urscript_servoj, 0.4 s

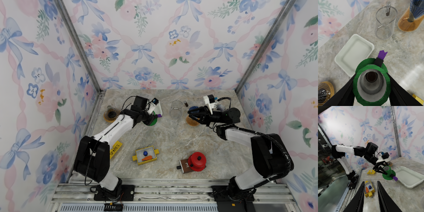R joints 11 93 44 74 -75 44, 308 -82 284, 5 99 10, 94 -1 -35, 28. L joints -21 90 67 -26 6 21, 390 134 153, 56 -33 -76, -66 -74 -16, 58. Camera -120 83 879, 63 0 -78, 0 -100 1
servoj([0.1918, 1.6161, 0.7647, 1.2902, -1.3111, 0.7705]) # right
rq_move(179) # right
servoj([-0.3702, 1.5675, 1.1617, -0.4472, 0.0971, 0.3671]) # left
rq_move(95) # left

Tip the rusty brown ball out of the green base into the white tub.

servoj([-0.3111, 1.7203, 1.3741, -0.5944, 0.0495, 0.6771]) # left
rq_move(207) # left
